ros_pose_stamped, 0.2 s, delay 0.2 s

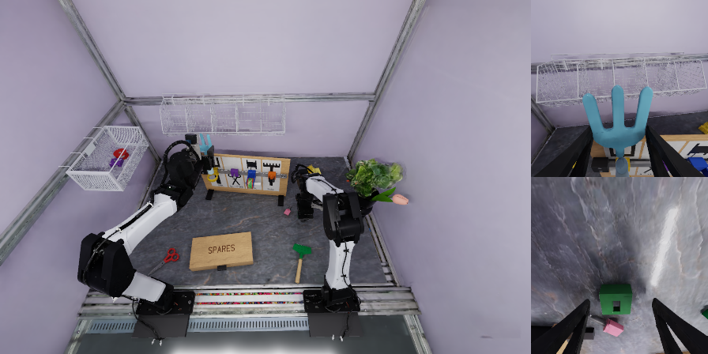R 362 -241 23, -1 1 -100, -100 0 1, 78. L 479 174 342, 99 -11 -7, -11 -99 -3, 65. Camera -120 -66 886, 63 0 -77, -1 -100 -1
right_pose: {position: {x: 0.3619, y: -0.2406, z: 0.0226}, orientation: {x: 0.706, y: -0.708, z: -0.008, w: 0.001}}
right_gripper: {position: 0.0782}
left_pose: {position: {x: 0.4787, y: 0.1741, z: 0.3415}, orientation: {x: 0.728, y: -0.050, z: 0.683, w: 0.028}}
left_gripper: {position: 0.0650}

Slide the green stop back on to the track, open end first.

right_pose: {position: {x: 0.3655, y: -0.2407, z: 0.0181}, orientation: {x: 0.706, y: -0.708, z: -0.005, w: 0.001}}
right_gripper: {position: 0.0631}
left_pose: {position: {x: 0.4786, y: 0.1742, z: 0.3414}, orientation: {x: 0.728, y: -0.050, z: 0.683, w: 0.028}}
left_gripper: {position: 0.0582}
